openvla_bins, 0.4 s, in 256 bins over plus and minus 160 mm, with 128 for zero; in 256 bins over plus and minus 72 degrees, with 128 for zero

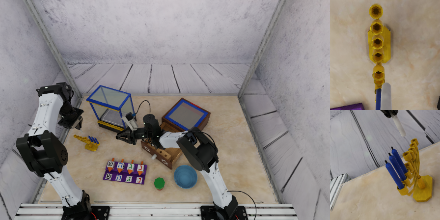R -229 129 854, -99 12 4, -1 -37 93, 23. L -425 85 843, 0 62 78, 32 -74 59, 8. Camera 879, 0 -65 -76

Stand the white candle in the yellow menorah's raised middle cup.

128 128 128 128 128 128 66 128 128 128 128 127 128 10
